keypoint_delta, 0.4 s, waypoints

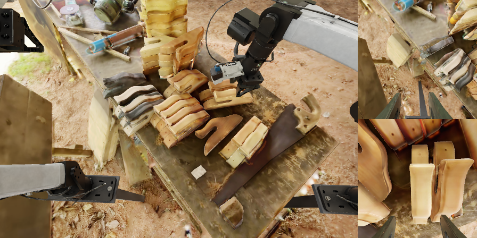R 189 450 366, -13 99 -2, -18 -1 98, 60. L -352 249 329, 0 88 48, 100 1 -1, 38. Camera 556, -2 88 48, 100 2 0

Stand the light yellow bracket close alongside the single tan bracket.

R518450483488509491477485553 L500500500496500500505500500
